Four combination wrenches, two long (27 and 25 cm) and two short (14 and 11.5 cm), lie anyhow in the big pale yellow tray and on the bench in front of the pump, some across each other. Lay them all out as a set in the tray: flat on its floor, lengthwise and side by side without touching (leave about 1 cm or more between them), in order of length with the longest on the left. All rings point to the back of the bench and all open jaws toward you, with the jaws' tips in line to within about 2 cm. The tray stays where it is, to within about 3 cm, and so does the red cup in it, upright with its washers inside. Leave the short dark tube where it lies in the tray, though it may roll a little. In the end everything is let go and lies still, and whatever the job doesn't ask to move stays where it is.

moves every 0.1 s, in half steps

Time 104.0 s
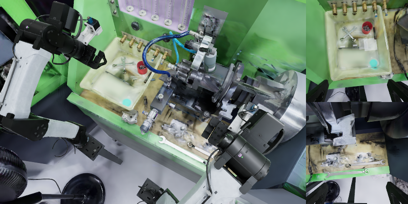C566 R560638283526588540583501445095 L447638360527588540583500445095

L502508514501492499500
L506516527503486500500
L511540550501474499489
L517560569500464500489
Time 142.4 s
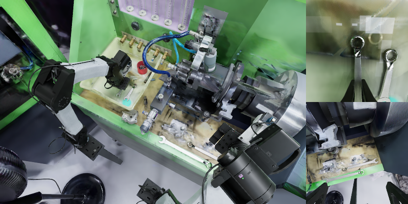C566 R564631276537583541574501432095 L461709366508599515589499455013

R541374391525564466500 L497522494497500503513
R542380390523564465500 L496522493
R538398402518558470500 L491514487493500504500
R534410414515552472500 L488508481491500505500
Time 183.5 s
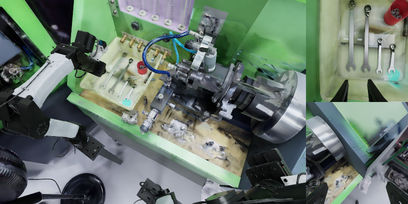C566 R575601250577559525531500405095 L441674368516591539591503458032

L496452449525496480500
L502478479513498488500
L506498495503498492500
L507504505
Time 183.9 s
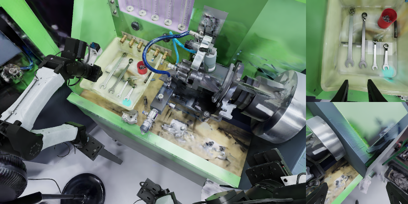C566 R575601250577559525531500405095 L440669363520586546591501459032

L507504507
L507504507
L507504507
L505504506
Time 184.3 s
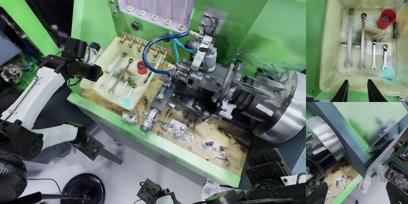C566 R575601250577559525531500405095 L440669363521586546591500459032

L504502504
hold
hold
hold
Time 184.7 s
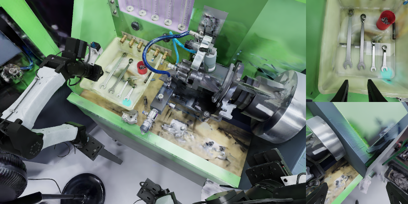C566 R575601250577559525531500405095 L441669364522586546591499459032

hold
hold
hold
hold
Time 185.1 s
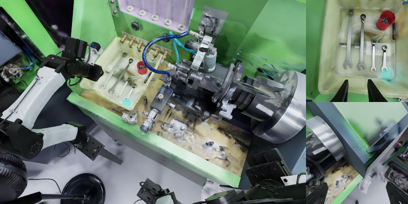C566 R575601250577559525531500405095 L441669364522586546591499459032

hold
hold
hold
hold
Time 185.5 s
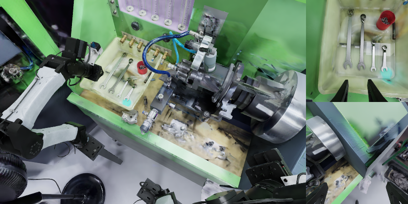C566 R575601250577559525531500405095 L441669364522586546591499459032

hold
hold
hold
hold
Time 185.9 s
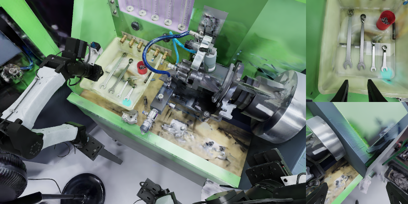C566 R575601250577559525531500405095 L441669364522586546591499459032

done
